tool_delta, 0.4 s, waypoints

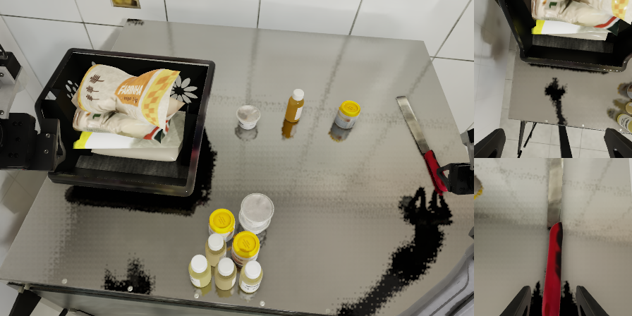R 556 653 443, -6 71 70, 100 -1 9, 43. L -285 394 280, -2 90 44, 100 1 2, 92. Camera 702, 4 81 58, 100 -5 0

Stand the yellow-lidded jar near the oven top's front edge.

R471499521502495501501 L500500500
